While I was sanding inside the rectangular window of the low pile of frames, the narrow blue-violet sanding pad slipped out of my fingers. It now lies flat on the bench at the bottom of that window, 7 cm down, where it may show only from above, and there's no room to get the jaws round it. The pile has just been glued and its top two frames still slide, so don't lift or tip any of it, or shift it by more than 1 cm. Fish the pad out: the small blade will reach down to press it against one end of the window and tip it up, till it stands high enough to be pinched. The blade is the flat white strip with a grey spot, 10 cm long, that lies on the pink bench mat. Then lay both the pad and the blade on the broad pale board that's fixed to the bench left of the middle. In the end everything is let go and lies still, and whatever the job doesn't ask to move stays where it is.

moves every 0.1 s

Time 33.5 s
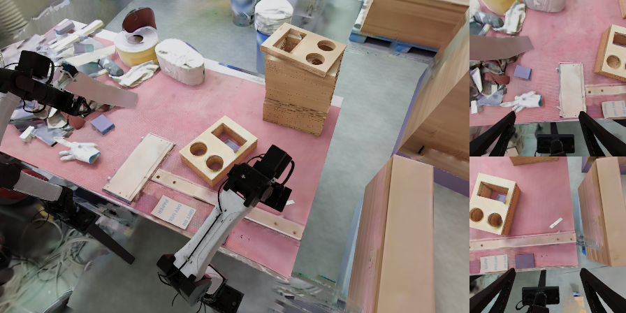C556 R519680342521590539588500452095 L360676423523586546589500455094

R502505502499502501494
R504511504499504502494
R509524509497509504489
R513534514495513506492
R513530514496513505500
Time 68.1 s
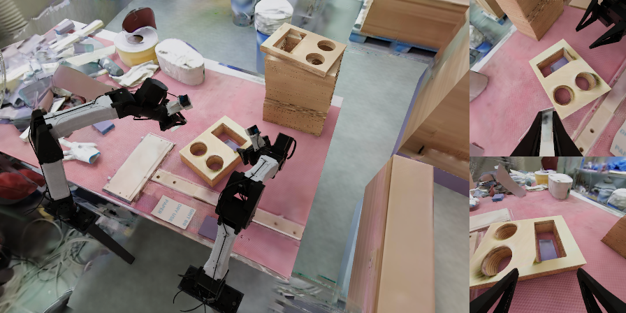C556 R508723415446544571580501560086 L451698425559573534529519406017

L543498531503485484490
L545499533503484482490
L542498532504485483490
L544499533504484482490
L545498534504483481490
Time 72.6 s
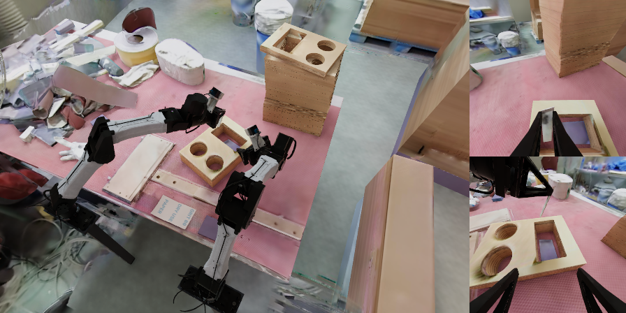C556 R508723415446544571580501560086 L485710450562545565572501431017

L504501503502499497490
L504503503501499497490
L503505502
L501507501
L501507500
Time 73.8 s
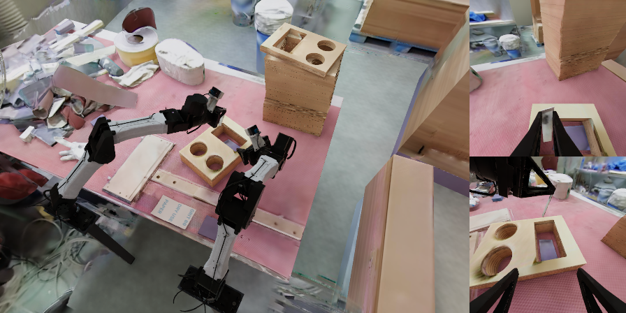C556 R508723415446544571580501560086 L486710451563542566573500431017

L500512499
L500511498
L500509498
L500508498
L500506498
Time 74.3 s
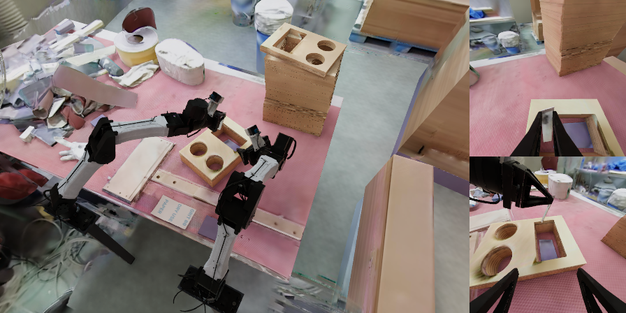C556 R508723415446544571580501560086 L486715450562543566573500431017

L500502499
L500502499
L500502499
L500501499
L500501498
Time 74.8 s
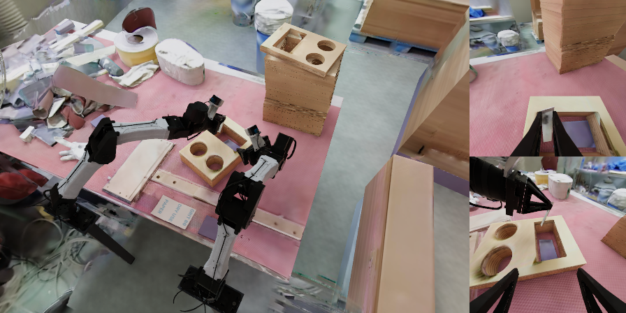C556 R508723415446544571580501560086 L485719449562543566573500431017

L500501498
L500501498
L500500498
L500500499
L500499499
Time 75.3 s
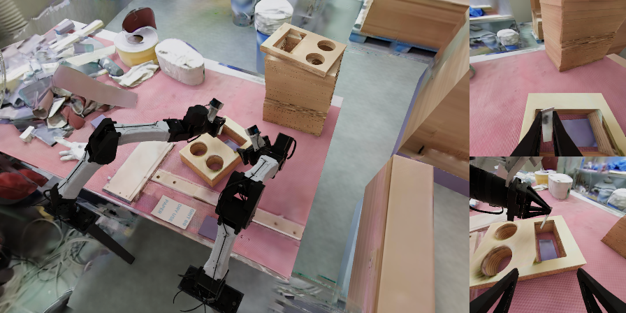C556 R508723415446544571580501560086 L485723448562543566573500431017

L500500499
L500501498
L500501498
L500502498
L500501499
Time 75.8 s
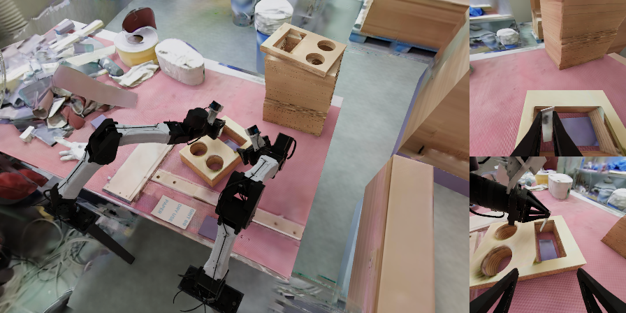C556 R508723415446544571580501560086 L485725447562543566573500431017

L500501500
L500503500
L501504500
L501505500
L500508500
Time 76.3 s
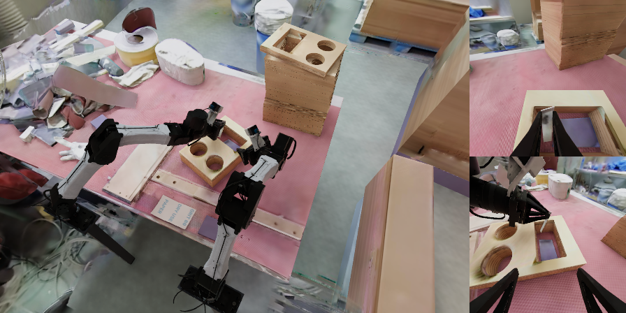C556 R508723415446544571580501560086 L485726447562542566573500431017

L500511500
L500512500
L500513500
L500513500
L500511500
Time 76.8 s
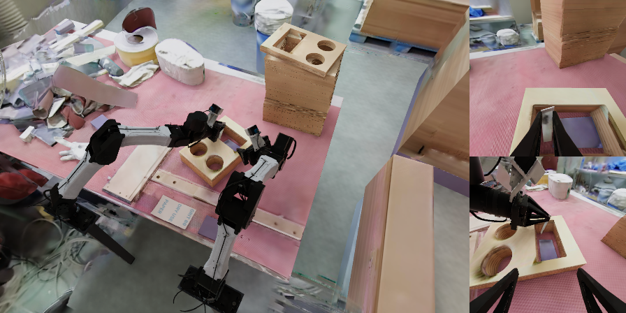C556 R508723415446544571580501560086 L485729447562542566573500431017

L500512500
L500512500
L500511500
L500512500
L500512500
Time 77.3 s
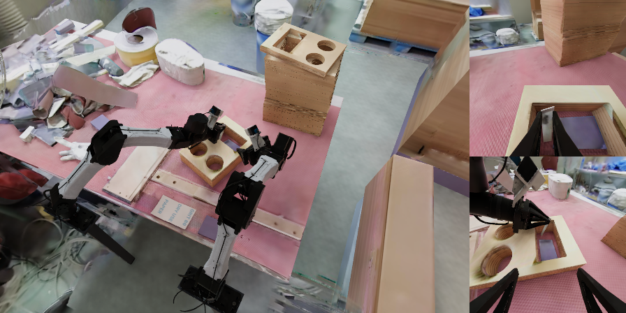C556 R508723415446544571580501560086 L485732447563542566573499431017

L500512500
L500513500
L500513500
L500511500
L500512500
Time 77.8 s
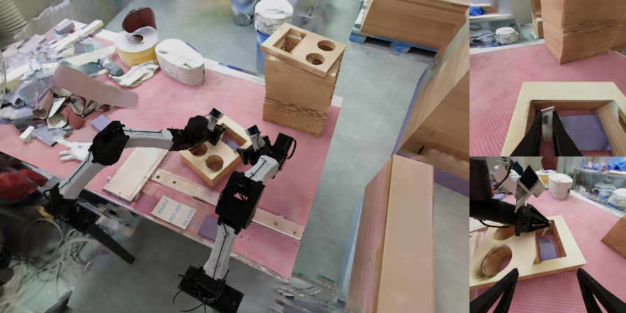C556 R508723415446544571580501560086 L485735447562542566573500431017

L500512500
L500511500
L500513500
L499516499
L499517499
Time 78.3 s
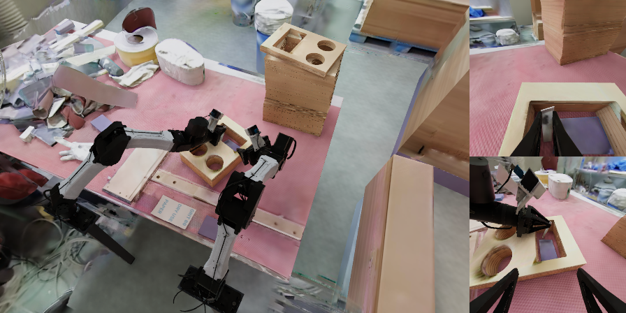C556 R508723415446544571580501560086 L485736448563539567573499432017

L498520499
L500500500500500500490
L500500500
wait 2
L503502499500500502490
L506502498501500503490
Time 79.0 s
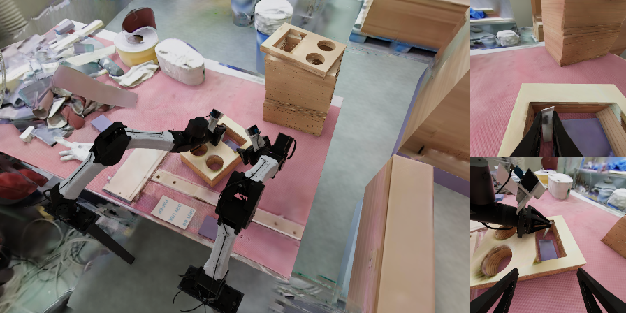C556 R508723415446544571580501560086 L486736448563538567573499432017

L512504496502500506490
L517505495502500509490
L515506494502500509490
L511507494501501509490
L508506493500502506490
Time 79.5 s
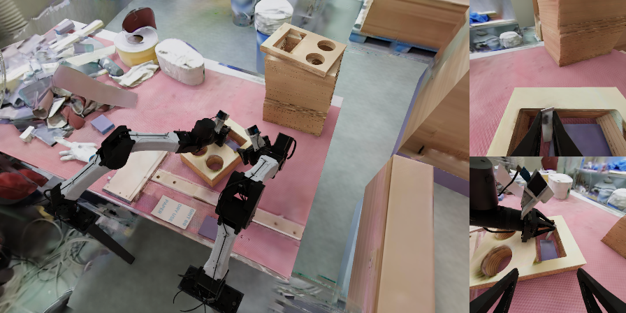C556 R508723415446544571580501560086 L490736448560540570574505433017

L508506492500502505490
L509505491499502503490
L510505490499503503490
L509502491499504502490
L510499490499505501490
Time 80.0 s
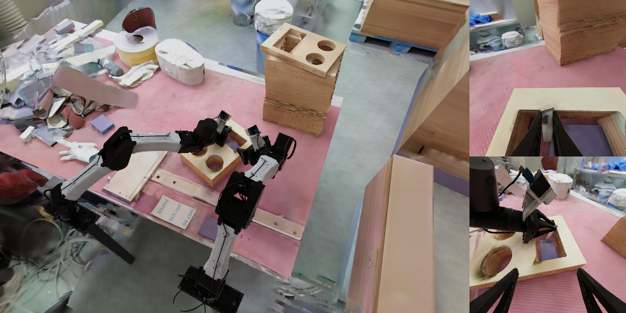C556 R508723415446544571580501560086 L491736448557541571575508435017

L510496490499505500490
L510492490499506500490
L511488489500507498490
L511483489500508497490
L511478487500509495490
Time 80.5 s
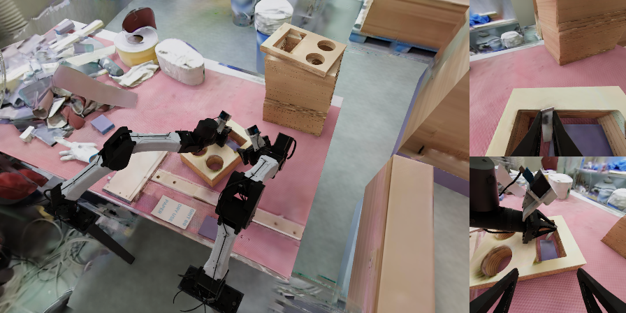C556 R508723415446544571580501560086 L491736448558541570575509434017

L511472486501510493490
L511468485501511491490
L512462484501512490490
R498502503 L512459483500512487490
R497504505501501501500 L513454482500512484490
